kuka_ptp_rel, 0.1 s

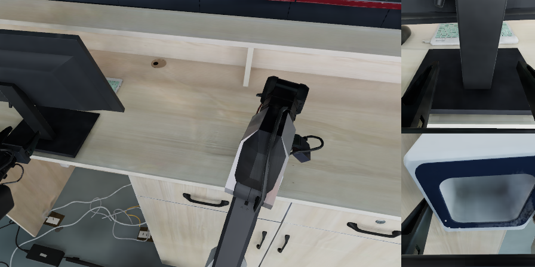R joints -23 120 -111 82 3 79, 304 -464 50, 3 8 -100, -98 20 -1, 96. L joints -36 104 -24 -75 25 0, 370 160 101, 98 -18 -3, -19 -98 -2, 78. Camera -124 -321 690, 64 1 -77, 0 -100 -1

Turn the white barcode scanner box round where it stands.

R: PTP_REL {A1 -0.64, A2 0.93, A3 -1.64, A4 0.46, A5 1.35, A6 3.07}
R: GRIP(92.4)
L: GRIP(78.9)
